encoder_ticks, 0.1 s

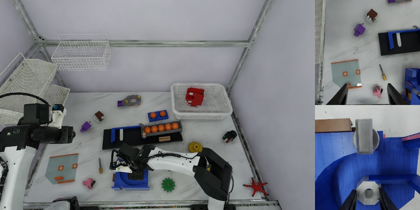R joints 65 104 73 -42 -1 -25, 166 57 66, 11 27 -96, 99 -2 11, 34. L joints 6 64 80 -75 3 5, 251 323 267, 51 0 -86, 0 -100 0, 58. Camera -120 -41 891, 65 -2 -76, -2 -100 1
2785,3229,2880,1569,2039,1769,34,2119,2781,2960,1194,2084,2103,58

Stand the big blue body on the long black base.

2795,3163,2836,1696,2088,1667,0,2119,2781,2960,1194,2084,2103,57
